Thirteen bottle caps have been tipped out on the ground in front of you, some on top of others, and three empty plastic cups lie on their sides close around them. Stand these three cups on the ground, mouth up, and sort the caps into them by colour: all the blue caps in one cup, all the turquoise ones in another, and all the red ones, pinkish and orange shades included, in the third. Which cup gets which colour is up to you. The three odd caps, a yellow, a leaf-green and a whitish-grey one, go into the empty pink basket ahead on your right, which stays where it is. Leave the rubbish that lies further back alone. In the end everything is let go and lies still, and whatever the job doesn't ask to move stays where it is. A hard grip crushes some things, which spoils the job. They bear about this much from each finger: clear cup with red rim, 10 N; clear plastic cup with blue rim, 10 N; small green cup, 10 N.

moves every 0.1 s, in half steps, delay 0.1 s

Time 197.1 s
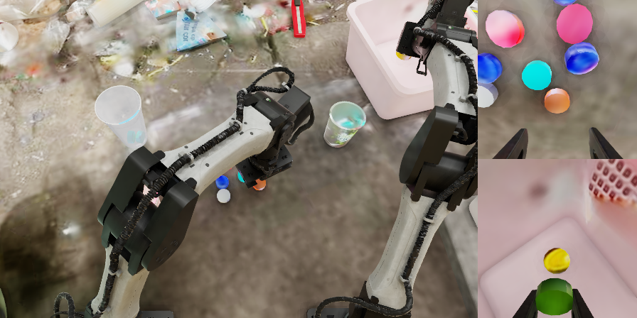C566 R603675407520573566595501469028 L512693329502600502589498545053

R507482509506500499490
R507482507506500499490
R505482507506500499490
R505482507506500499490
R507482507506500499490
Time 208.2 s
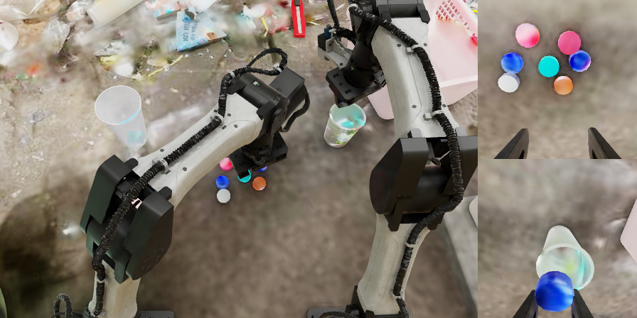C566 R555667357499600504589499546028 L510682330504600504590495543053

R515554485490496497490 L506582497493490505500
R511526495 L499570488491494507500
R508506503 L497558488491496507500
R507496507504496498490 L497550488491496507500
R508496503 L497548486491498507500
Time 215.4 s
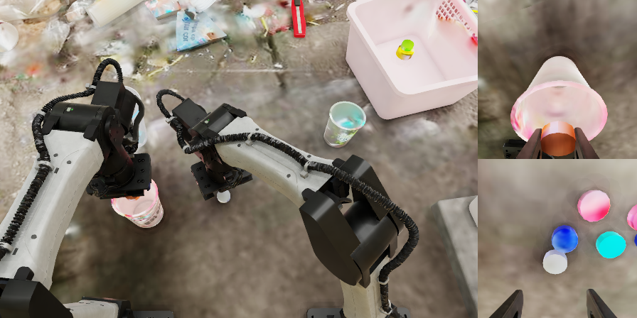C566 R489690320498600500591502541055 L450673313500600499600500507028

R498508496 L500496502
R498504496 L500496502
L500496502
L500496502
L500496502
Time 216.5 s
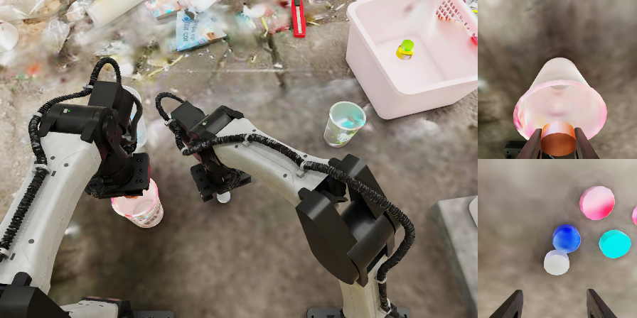C566 R489692319499600499592501540055 L450672313501600501600499507028

hold
R497520506504500502500 L502510504502500500490
R493540511506500505500 L503520508
R495556510 L503526508
R495558512 L505528509
R495550510502500502500 L503524506
R497540510 L504522502
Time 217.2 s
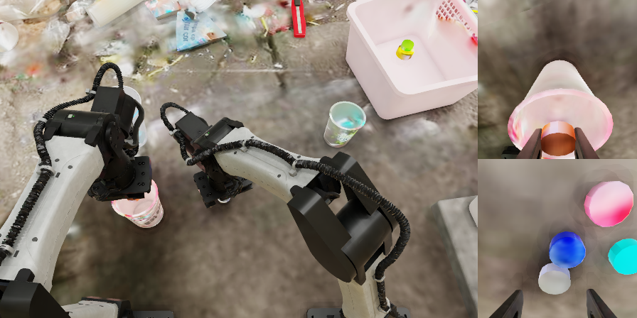C566 R490700319499600499592501540055 L450676313501600501600499507028

R497522510502500502500 L504514502
R499510506 L504508502
R499504506500500500466 L502502504500500500514
R499502506500500500466 L502500502500500500509
R502502504500500500482 L502500500498500500505
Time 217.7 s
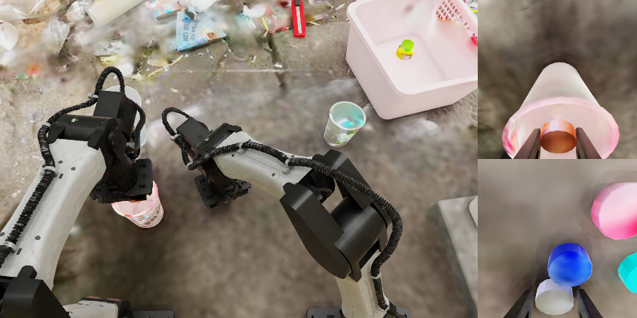C566 R490704319499600499592501540028 L450678313501600501600499507038

R502502504500500500494
R500502504500500500494
R500502504500500500494
R500502504500500500504
R510470497496498496500 L501472488494500501500
R519438492495498491500 L500444476488498501500
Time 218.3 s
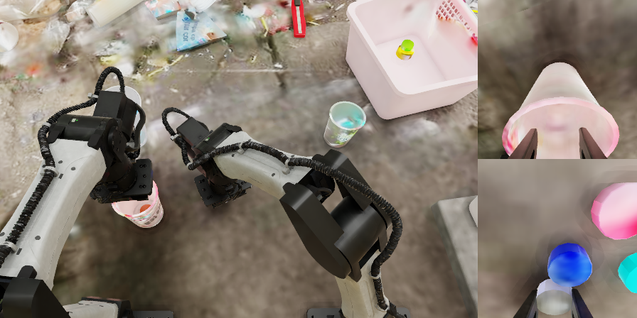C566 R490704319499600499592501540028 L450678313501600501600499507036

R537398510501494490500 L507406489492496501500
R551362533511492493500 L514384501496494500500
R583360560520490496500 L550430527498494500500
R613366583526490496500 L582488546494494499500
R634384591527490494500 L602542550488496501506
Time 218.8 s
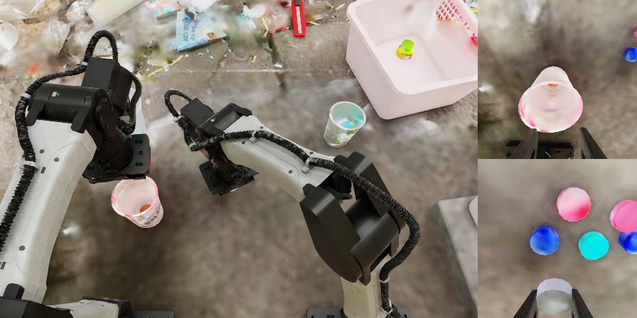C566 R499688325503600504591496542028 L457661320502600507600498505036

R636398589525488492500 L603556558490494501506
R630402587523486492500 L602548570500494498507
R628398586525484492500 L607542580506494497500
R626394588527484492500 L610542585506494497506
R629392585529486493500 L612546585506496497500
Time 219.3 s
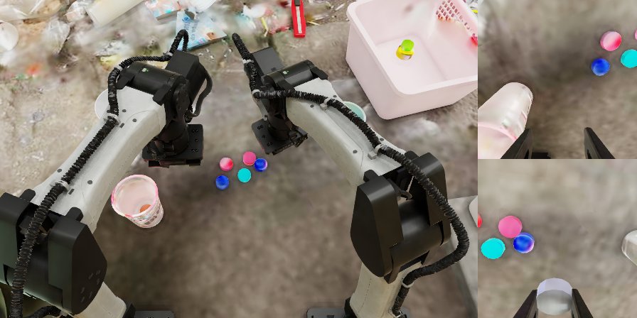C566 R525677344508599515590487542028 L477673330501600500600499501046

R627390582529486493500 L605556580506496497506
R627390582529486493500 L598566574506496497500
R627390582529486493500 L569576555506496497500
R627398580525486492500 L545582538504498496500
R625414580521486492500 L520570520
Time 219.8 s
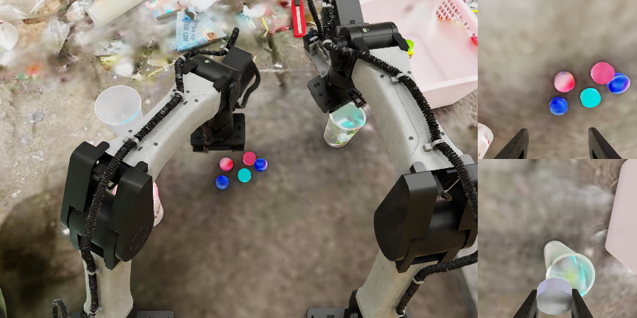C566 R549661359511595530589477540028 L492684341502600502600498499052

R621430582517486492500 L508566505498496500500
R618436588523486492500 L504552498496496502500
R617432598529486493500 L504538498494496503500
R621444604539486492500 L504530498496496504500
R626456610547486490500 L504528496494496503500
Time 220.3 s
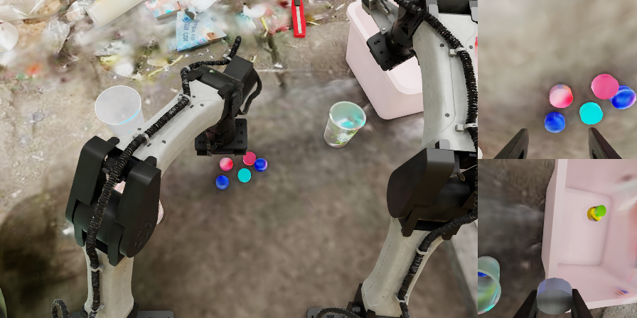C566 R579648379518587546586463536028 L493690341502600503600498499052

R619502602539486490500 L504524498496496502500
R612528607537488491500 L504524498496496502500
R581558604529488495500 L504524496496496502500
R555574598522488496500 L504524496496496502500
R530570581520490498500 L504524496496496502500
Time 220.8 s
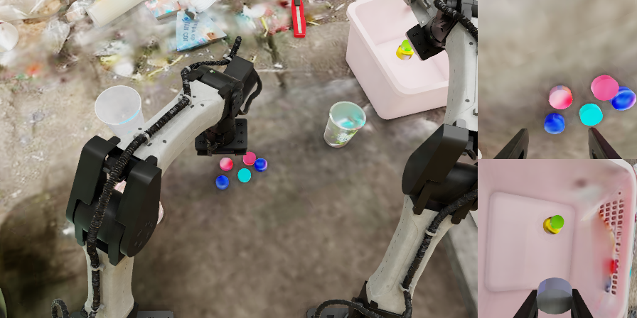C566 R599661393522581554583456533028 L493690342502600503600498499052

R520562568520490498500 L502524496494496503500
R513544551516492500500 L503524494494496503500
R512528543516494502500 L503524494494496503500
R509506535514494501500 L504524496496496502500
R508492527514494501500 L504524496496496502500
